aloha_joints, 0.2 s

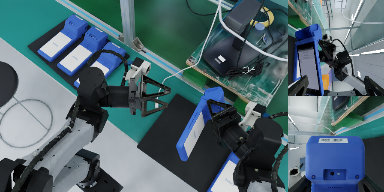R joints 25 90 44 20 -33 64, 347 35 166, 45 81 -37, -1 -41 -91, 78. L joints 19 54 16 41 73 -89, 257 148 250, 58 -82 2, -7 -3 100, 93. Camera -9 7 811, 37 29 -88, 62 -79 0
[0.325, 0.939, 0.286, 0.712, 1.283, -1.552, 1.00, 0.439, 1.572, 0.768, 0.347, -0.571, 1.119, 0.84]

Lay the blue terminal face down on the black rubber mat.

[0.331, 0.951, 0.265, 0.657, 1.288, -1.568, 1.00, 0.528, 1.506, 0.868, 0.018, -0.205, 0.901, 0.70]
